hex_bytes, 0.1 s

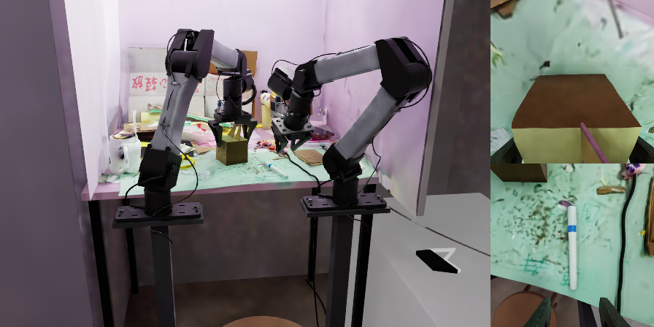R 113 421 1256, -17 90 39, 91 -1 42, 45. L -39 447 1398, 0 100 -3, 90 1 44, 91. Camera 510, 0 35 94, 100 0 0

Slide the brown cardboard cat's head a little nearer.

800800800800800800810800800800800800800014
